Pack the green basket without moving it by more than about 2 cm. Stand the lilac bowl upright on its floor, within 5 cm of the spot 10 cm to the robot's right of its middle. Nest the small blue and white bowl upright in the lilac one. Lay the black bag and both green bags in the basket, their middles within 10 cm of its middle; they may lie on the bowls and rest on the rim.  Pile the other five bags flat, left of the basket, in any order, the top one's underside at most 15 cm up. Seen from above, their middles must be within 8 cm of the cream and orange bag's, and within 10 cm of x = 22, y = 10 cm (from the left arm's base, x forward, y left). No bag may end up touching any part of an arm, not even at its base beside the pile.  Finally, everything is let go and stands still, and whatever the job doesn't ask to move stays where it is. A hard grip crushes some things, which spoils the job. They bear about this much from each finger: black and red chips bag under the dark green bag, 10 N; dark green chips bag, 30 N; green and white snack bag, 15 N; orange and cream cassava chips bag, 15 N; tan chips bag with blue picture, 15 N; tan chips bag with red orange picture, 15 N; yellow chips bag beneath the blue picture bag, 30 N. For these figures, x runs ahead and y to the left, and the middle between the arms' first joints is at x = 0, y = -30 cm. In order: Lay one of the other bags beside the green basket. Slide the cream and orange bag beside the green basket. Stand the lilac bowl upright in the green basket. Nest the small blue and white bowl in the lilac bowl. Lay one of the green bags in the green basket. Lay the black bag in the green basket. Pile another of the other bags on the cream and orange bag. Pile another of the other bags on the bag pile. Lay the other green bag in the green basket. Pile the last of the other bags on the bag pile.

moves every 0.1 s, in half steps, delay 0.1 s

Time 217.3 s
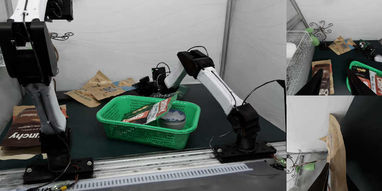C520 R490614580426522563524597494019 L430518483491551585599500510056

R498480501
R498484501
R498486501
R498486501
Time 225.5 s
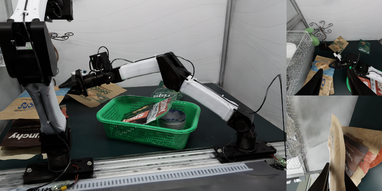C520 R418587496405523478518596520018 L430518483491551585599500510056

R493558503
R493552503
R493550503
R493550503
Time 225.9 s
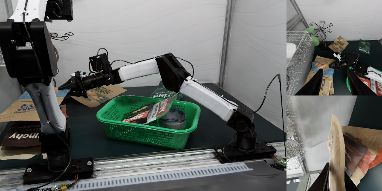C520 R418588495405523478519596520018 L430518483491551585599500510056

R493550503
R493550503
R493552503
R493552503
R494550502
R496540502
R496532502
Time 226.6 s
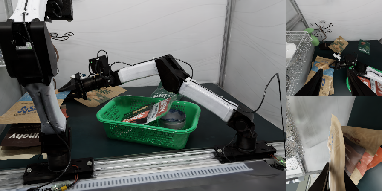C520 R417591496405523478519596520018 L430518483491551585599500510056

R496532502
R496532502
R496536502
R496540502
R496540502
R496542502
R498542501
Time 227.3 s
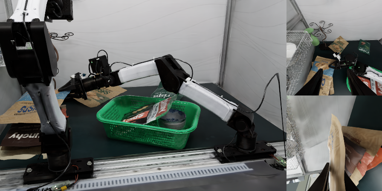C520 R417590496405523478518596520018 L430518483491551585599500510056

R498544501
R498544501
R498544501
R498546501
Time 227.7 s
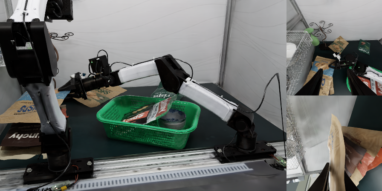C520 R417590496405522478518596520018 L430518483491551585599500510056

R498546501
R498556501
R498564501
R498570501
R500572500496498495500
R500576500495498493500
R502578499495498493500
